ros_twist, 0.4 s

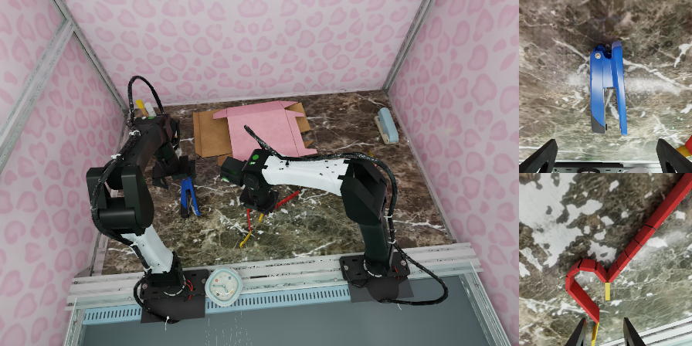R 186 30 78, -1 0 -100, -45 -89 0, 34. L 291 279 99, -13 -5 -99, 11 -99 4, 87. Camera -164 39 869, 52 -2 -85, -8 -100 -3

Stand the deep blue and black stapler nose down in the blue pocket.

right_twist: {linear: {x: 0.000, y: 0.000, z: 0.000}, angular: {x: 0.00, y: 0.00, z: 0.00}}
right_gripper: {position: 0.033}
left_twist: {linear: {x: -0.010, y: 0.000, z: -0.006}, angular: {x: 0.00, y: 0.04, z: 0.00}}
left_gripper: {position: 0.088}
